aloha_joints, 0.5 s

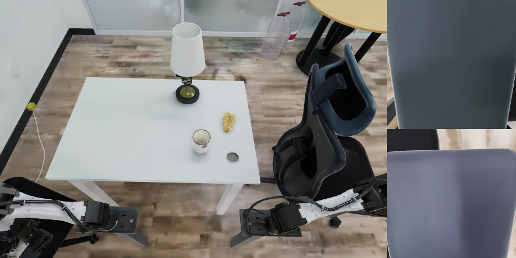R joints -77 165 126 -40 6 20, 113 -852 -156, -4 -22 -97, -99 12 2, 66. L joints 95 134 56 -6 -12 -59, -66 642 -162, -22 8 -97, 42 91 -2, 67. Camera -155 3 883, 55 -1 -83, 2 -100 2
[1.660, 2.347, 0.972, -0.097, -0.207, -1.037, 0.74, -1.336, 2.875, 2.200, -0.700, 0.105, 0.344, 0.72]

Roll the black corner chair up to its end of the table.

[1.500, 2.342, 0.964, -0.056, -0.105, -0.889, 0.30, -1.325, 2.834, 2.128, -0.654, 0.137, 0.687, 0.27]
